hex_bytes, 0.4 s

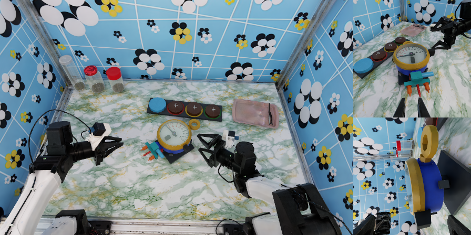R 101 753 389, -76 20 62, 13 98 -15, 89. L -195 670 350, 85 33 42, 44 0 -90, 15. Camera 884, 1 83 56, 100 -1 0

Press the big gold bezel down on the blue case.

78A9AC8727FA7FC7F907D800800800800800800D5D
